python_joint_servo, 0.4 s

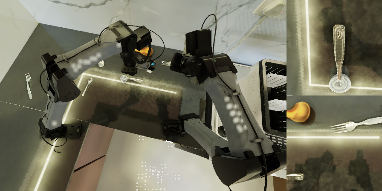R joints 10 59 56 -53 -1 25, 265 -264 186, 55 10 -83, -19 -95 -24, 33. L joints -52 135 132 -85 2 47, 276 -60 107, 0 -4 -100, -99 16 -1, 31. Camera -40 -99 676, 31 -2 -95, -3 -100 1
right.servo_j([0.170, 1.030, 0.980, -0.923, -0.010, 0.438])
right.gripper.move(0.033)
left.servo_j([-0.915, 2.352, 2.302, -1.490, 0.030, 0.816])
left.gripper.move(0.031)

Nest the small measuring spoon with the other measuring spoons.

finish()
